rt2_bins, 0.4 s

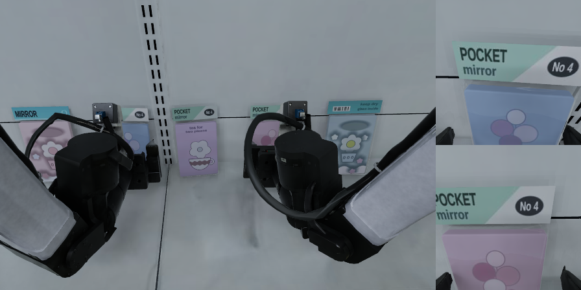R 427 -89 75, 97 1 -25, 0 -100 -2, 91. L 430 188 75, 97 0 -25, 0 -100 1, 91. Camera 0 36 470, 74 -3 -67, -4 -100 0

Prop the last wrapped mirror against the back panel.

0 104 125 135 127 128 128 0 103 130 136 128 129 128 0
